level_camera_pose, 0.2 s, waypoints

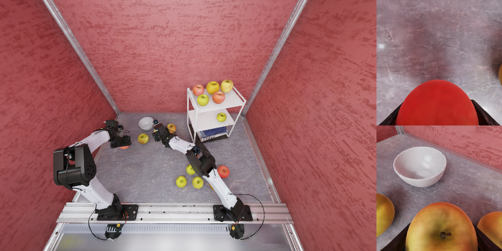R -216 734 549, -45 53 72, 83 -6 56, 72. L -447 748 445, -6 95 30, 98 0 19, 73. Camera 799, 1 77 64, 100 -1 0
R446684387455553572583494556072 L388687361494595530598500519073

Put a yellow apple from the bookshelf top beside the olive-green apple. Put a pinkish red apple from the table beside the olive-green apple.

R444692388454551573583495556030 L387692363493594533598500520033
